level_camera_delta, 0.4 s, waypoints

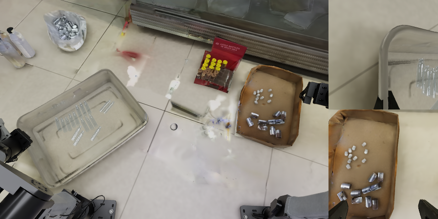R 515 612 347, 7 89 45, 97 5 -26, 90. L -492 726 244, -13 81 58, 75 -30 59, 7. Camera 800, 1 90 45, 100 -1 0

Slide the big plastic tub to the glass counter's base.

R500500500500500500502 L643500578499466497493
